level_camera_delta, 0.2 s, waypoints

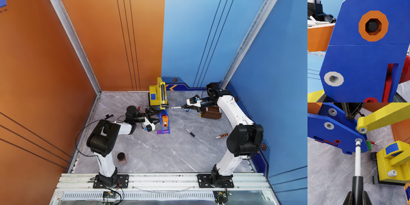R 204 629 501, -84 52 16, -8 -40 91, 14. L 37 680 462, 100 0 9, 2 97 -26, 71. Camera 874, 0 76 65, 100 0 0

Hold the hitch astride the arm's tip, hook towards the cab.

R500500500500500500486 L499488499498502500459
